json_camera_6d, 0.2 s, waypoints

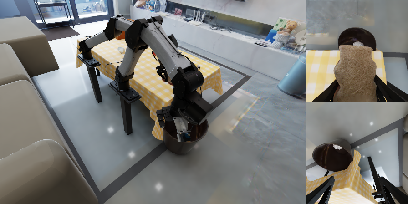R 82 93 626, -9 62 78, -97 12 -21, 94. L 100 -139 854, 37 90 23, -72 44 -54, 62. Camera 553, 5 -73 -68
{"right": {"position": [0.082, 0.093, 0.626], "rotation": [0.222, 0.777, -0.589, -0.971, 0.121, -0.206], "gripper": 0.094}, "left": {"position": [0.100, -0.139, 0.854], "rotation": [0.587, -0.031, -0.809, -0.720, 0.437, -0.539], "gripper": 0.062}}

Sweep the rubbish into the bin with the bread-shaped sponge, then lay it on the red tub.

{"right": {"position": [0.082, 0.093, 0.626], "rotation": [0.222, 0.778, -0.588, -0.971, 0.121, -0.206], "gripper": 0.095}, "left": {"position": [0.101, -0.136, 0.856], "rotation": [0.589, -0.028, -0.807, -0.720, 0.436, -0.541], "gripper": 0.048}}
